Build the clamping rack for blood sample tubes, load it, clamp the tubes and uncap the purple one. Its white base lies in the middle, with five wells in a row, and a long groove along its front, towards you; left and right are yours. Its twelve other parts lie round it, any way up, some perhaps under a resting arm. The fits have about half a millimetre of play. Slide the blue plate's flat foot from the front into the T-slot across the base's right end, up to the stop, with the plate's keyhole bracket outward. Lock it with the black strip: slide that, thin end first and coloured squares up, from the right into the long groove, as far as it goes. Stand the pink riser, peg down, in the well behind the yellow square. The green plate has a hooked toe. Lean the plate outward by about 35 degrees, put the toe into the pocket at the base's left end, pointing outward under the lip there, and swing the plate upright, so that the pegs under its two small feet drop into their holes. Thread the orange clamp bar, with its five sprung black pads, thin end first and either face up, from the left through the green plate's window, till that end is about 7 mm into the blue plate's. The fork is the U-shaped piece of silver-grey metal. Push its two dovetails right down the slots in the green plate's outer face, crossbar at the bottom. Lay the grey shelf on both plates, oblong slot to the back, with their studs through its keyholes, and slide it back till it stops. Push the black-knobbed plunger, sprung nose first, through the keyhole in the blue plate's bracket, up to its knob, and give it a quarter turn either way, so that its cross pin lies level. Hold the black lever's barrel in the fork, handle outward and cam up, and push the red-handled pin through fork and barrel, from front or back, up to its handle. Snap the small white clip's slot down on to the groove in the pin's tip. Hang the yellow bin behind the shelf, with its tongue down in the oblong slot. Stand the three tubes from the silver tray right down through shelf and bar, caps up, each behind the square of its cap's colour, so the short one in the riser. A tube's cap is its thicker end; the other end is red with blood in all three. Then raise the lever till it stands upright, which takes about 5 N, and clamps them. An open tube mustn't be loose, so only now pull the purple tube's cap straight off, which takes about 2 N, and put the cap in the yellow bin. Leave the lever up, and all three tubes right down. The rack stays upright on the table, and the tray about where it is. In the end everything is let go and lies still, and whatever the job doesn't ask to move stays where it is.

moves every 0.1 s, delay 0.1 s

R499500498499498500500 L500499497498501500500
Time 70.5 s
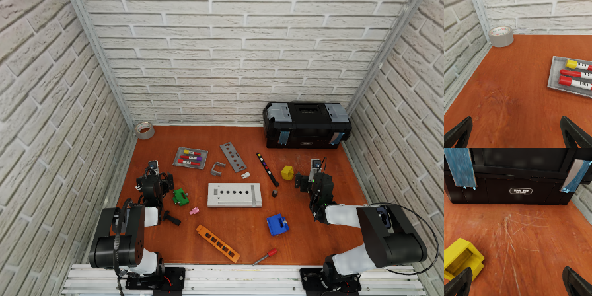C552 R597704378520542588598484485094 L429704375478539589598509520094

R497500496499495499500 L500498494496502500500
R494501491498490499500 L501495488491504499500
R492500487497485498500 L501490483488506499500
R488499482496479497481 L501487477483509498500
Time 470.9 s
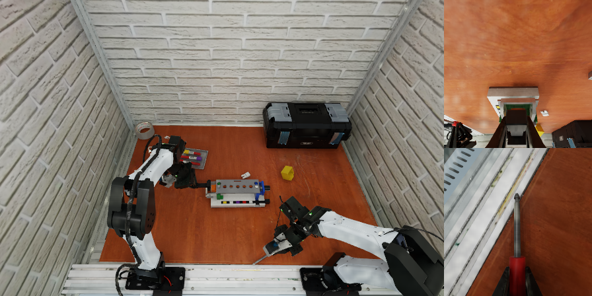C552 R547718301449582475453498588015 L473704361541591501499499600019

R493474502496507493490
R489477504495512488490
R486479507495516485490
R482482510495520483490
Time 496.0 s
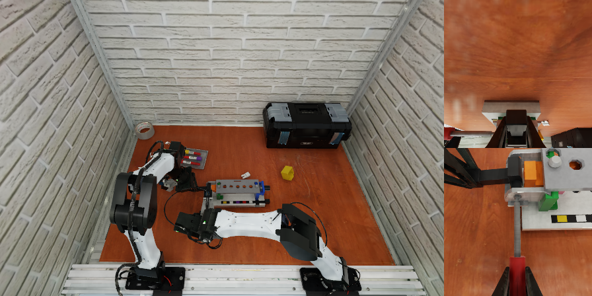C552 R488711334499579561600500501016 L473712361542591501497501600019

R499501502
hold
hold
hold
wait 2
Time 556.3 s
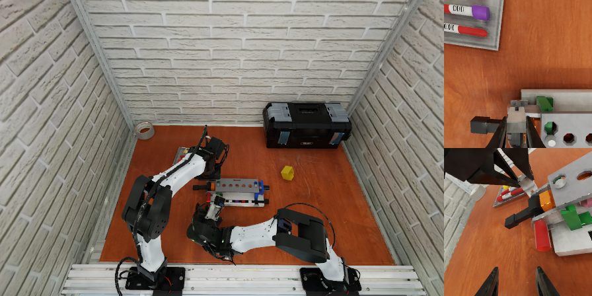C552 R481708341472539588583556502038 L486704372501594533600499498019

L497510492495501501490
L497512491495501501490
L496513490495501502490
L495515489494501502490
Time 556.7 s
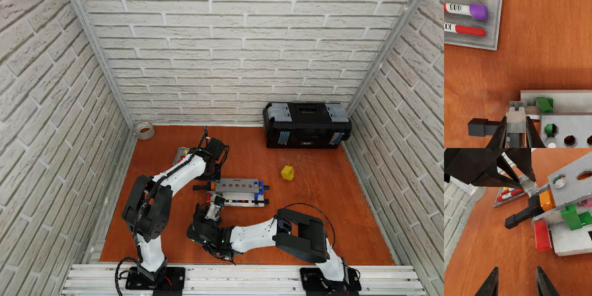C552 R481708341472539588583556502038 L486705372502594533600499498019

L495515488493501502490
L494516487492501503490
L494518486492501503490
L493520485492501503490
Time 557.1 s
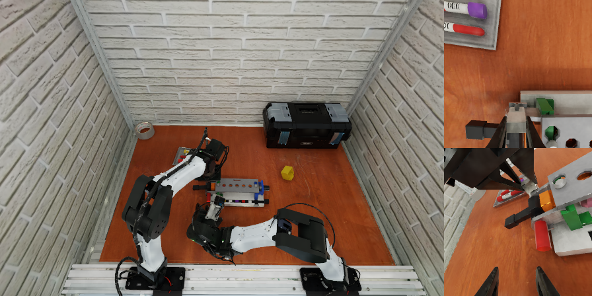C552 R481708341472539588583556502038 L486706372502594533600498498019

L493520485491501503490
L493519484491500504490
L493519484491500504490
L493519485491501504490
L493519484491501504490
L493519484491501504490
L493519484491501504490
L493519484491501504490
L493519484491501504490
L493519484491501503490
L493519484491501503490
L493519484491501503490
L493519484491501504490
L493519485491501504490
L493519485491501504490
L493519484491501504490
L493519484491501504490
R505497502500499498500 L496509492495500502490
R510494504499498496500 L500499499500500500490
R521488507497496492500 L500499499500500500515
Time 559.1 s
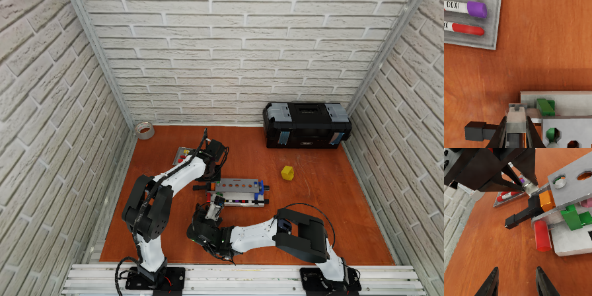C552 R481708341472539588583555502038 L486707372502594534600498498019

R532481510494493488500 L500500499500500500515
R539472514493491487532 L500498498499500500514
R540470515492489487532 L501494502
R538477511492488486517 L501491505
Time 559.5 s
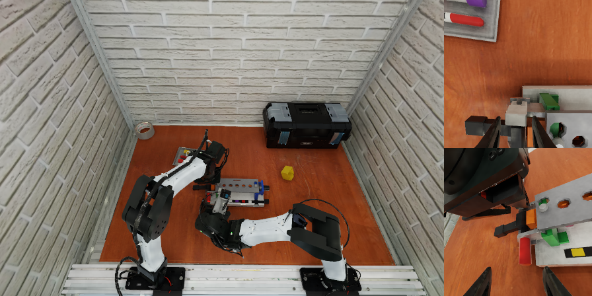C552 R490703346473545585588547503061 L486708369500595530600500498033

R539488507492486485500 L503485505504500498500
R540493506491484484500 L504480505504500497500
R541494506491484485500 L504476505505500497500
R541492507492483487500 L504470505505500497500
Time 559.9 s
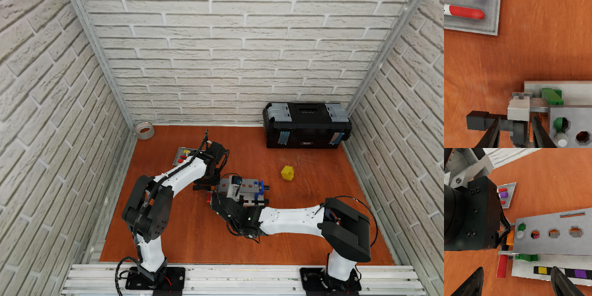C552 R502697351472554579593537507069 L485708367499596527600502498033

R540493506493481489500 L505465507507499496500
R541496505493480490500 L505462508507499496500
R539498505494480491500 L502464507507499496500
R537498504495479493500 L500466507506499497500
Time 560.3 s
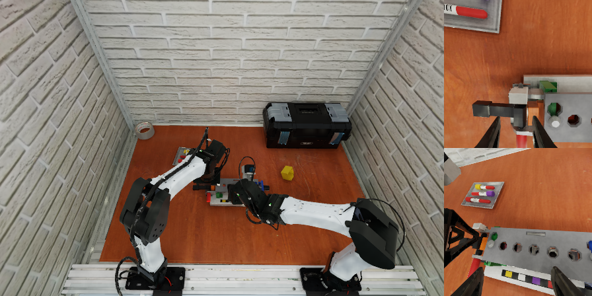C552 R517694357470562572595528516069 L485703366499596527600501497033

R536499503496478494500 L499468507506500497500
R536500503498477496500 L493471505506500497500
R535500503499477498500 L487474503507501497500
R533500503500476499500 L482476501507501497500
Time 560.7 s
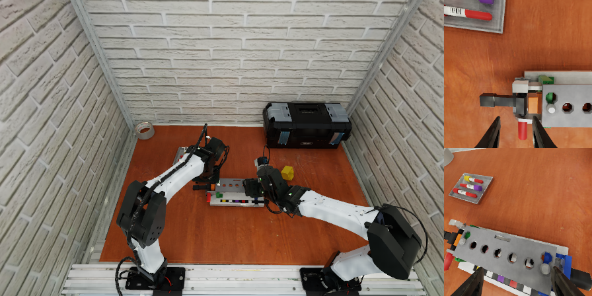C552 R532694362465567565594523527069 L484698365500596528600501497033

R530498503503476500500 L472482497506503497500
R529498503505476502500 L466488494505504498500
R529498502506475503500 L463491493505505498500
R514494499506479504500 L477490500506505498500
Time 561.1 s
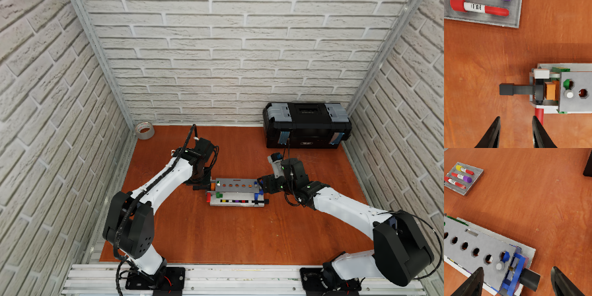C552 R547697367459569559590521538069 L475696360500596528600501497033

R512493500509480505500 L478490501507506498500
R513495501511479505500 L474491500508506498500
R524499505512479506500 L465493495507506498500
R518497505511484505500 L473489501508505498500
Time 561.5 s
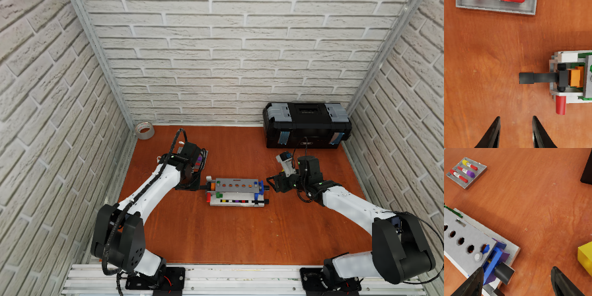C552 R557698370450565557584520550069 L465696355501596528600501494033

R513501503512482505500 L476489502509506498500
R513503502514481506500 L473491500508507498500
R522506506515481506500 L466493495508508498500
R517503503513485505500 L474490501508506498500
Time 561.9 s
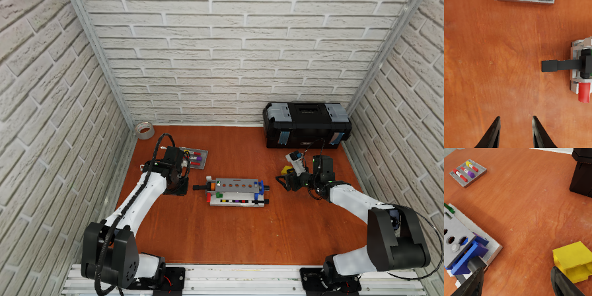C552 R566700374443560557579518559069 L455696351502596529600500493033

R512502502515484505500 L476491500508508499500
R512502503518484506500 L473493498507509499500
R518507505518485506500 L467495494507508499500
R516505502515488505500 L473492498507507500500
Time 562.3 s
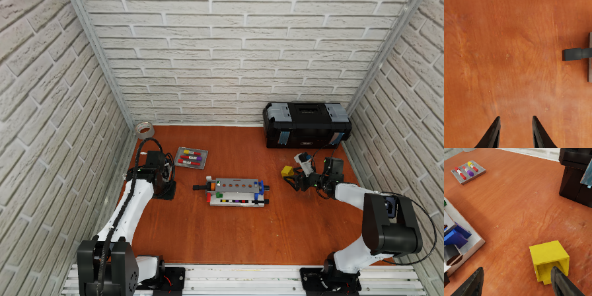C552 R575705377438552558573514567069 L444696347503595530600499491033

R509499501515487505500 L481492500507509500500
R505495500516488504500 L484493501507508500500
R505497501514489504500 L484494500506507499500
R506496501513491504500 L485493500506506500500
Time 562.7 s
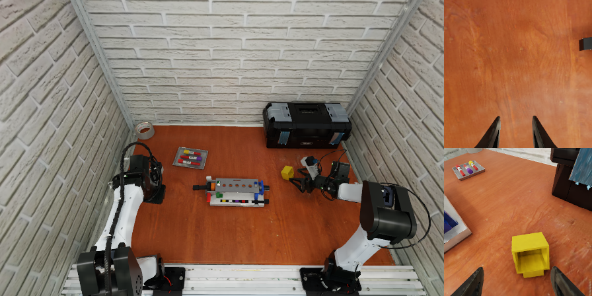C552 R582709379433546559569509572069 L437696344505595531599499488033

R504494501512491504500 L488492503506506500500
R501492501511492504500 L491493504506506500500
R501491501510493504500 L492493504506505500500
R501491501509493503500 L492493504506504500500
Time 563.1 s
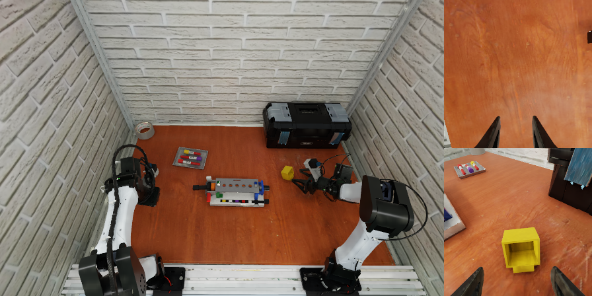C552 R585712380431541559567505574069 L433696342506595531599499485033

R502492501508494503500 L492493504506504500500
R502494501508494503500 L491492504506503500500
R500494499507494504500 L493493505506503500500
R498493497506494504500 L496493506506503500500
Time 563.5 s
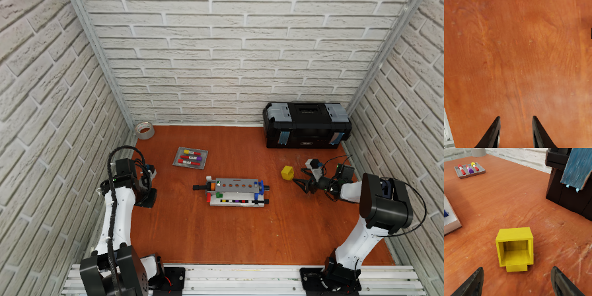C552 R586712381430539560566502575069 L431696341506595531599499484033

R497490497505495503500 L498492507506503500500
R496489497505495503500 L498492507506502500500
R496490498504496503500 L498492507506502500500
R496490498504496503500 L497492508506501500500
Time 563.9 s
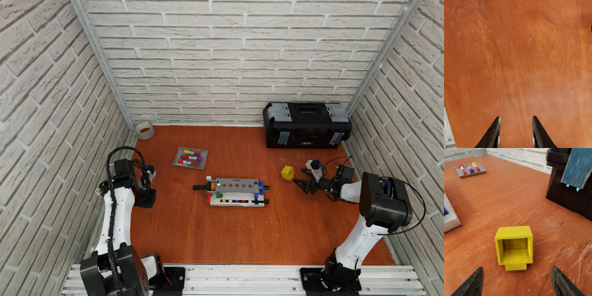C552 R587713381429538560565501576069 L430696341507595531598499483033

R496490497504496503500 L497492508506501500500
R496490497503496503500 L497492508506501500500
R496491497503496503500 L497492508506501500500
R496491497503496504500 L498492508506501500500
R496491497503496504500 L497492508506501500500
R496491497503496503500 L497492508506501500500
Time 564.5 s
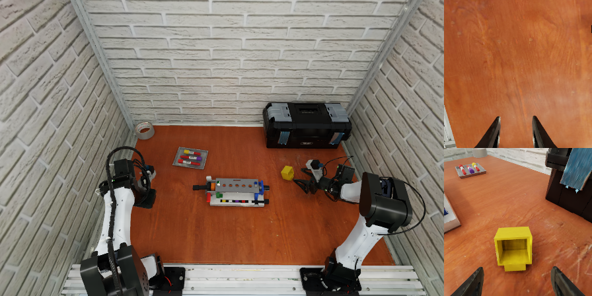C552 R587712381430538560565500576069 L430696341507595531598499483033

R496491496503496503500 L497492508506501500500
R496491496503496504500 L498492508506501500500
R496491496503496504500 L498492508506501500500
R496491496503496504500 L498493508506501500500
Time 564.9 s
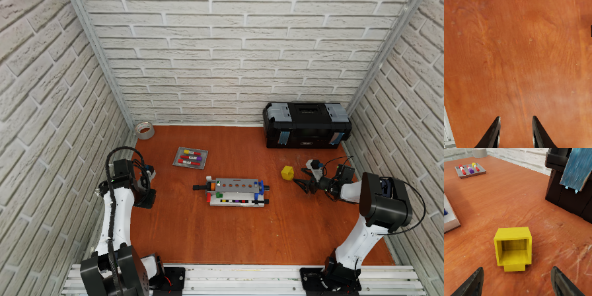C552 R587712381430537560565500576069 L430696341507595532598498483033

R496492496502496504500 L498493508506501500500
R496492496502496504500 L497494508505501500500
R496493496502496503500 L497494508505501501500
R497494497502497503500 L498494508505501501500
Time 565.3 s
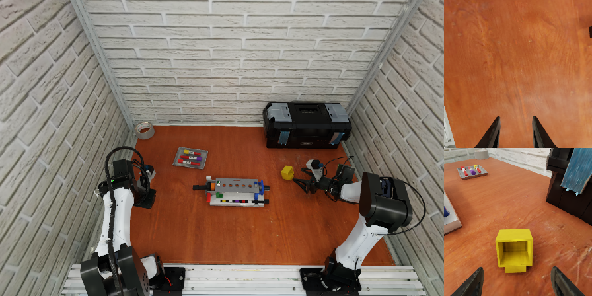C552 R586712381429536560564500577069 L430696341508594532598498483033

R498494497502497502500 L498494508505501501500
R498494497501497502500 L498494508505501501500
R498494497501497502500 L498494508505501501500
R498494497501497503500 L498494508505501501500
R498494497501497503500 L498494508505501501500
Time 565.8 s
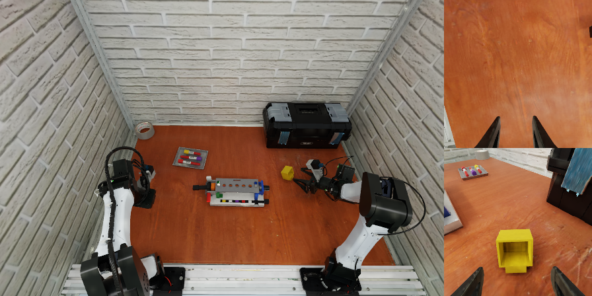C552 R586712381428536560564500577069 L430696341508594532598498483033

R497494497501497503500 L498494507505501501500
R497495497501498502500 L498495506504501500500
R497495497501498502500 L498497504
R498495497501498502500 L499498503
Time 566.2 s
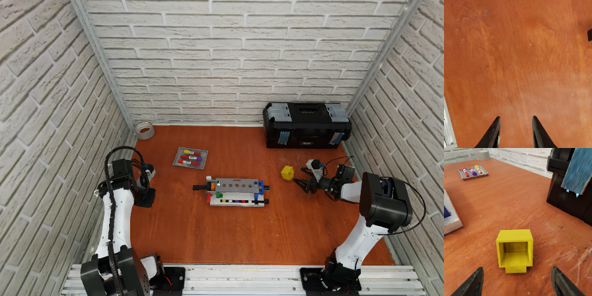C552 R586712381428536560564500577069 L430695342507593535598499482033

R497495497501497502500 L499498503
R497495497501497502500 L499499503
R495497499501498502500 L499499503
R493499501502498502500 L499498503
R489504505502498502500 L499499502
R486508507501498502500 L499499502
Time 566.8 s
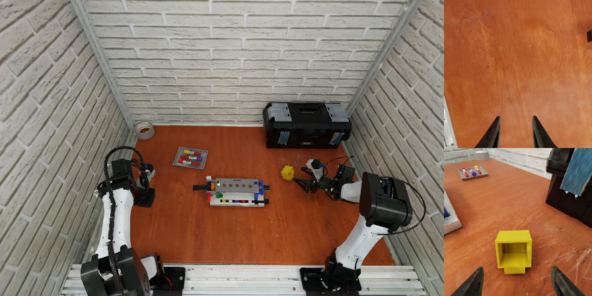C552 R586711382428535560564499577069 L430695342508593536598499481033

R486508506 L499499502
R489505507 L499499502
R493502508 L499499502
R493502508 L499499502
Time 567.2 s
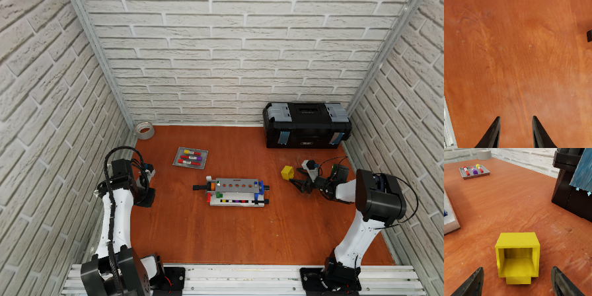C552 R583715383427535559563500578069 L430695342508593536598499481033

R492503507 L499499502
R493502506
R494502506
R494502507
